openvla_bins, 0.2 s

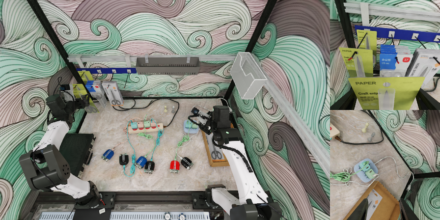R 210 48 760, -12 -20 97, 60 -79 -9, 46. L -495 -83 831, 2 -61 79, 100 -6 -7, 83. Camera 883, -1 -64 -77

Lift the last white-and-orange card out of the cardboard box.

141 134 131 113 134 144 122 111 131 139 127 122 128 206
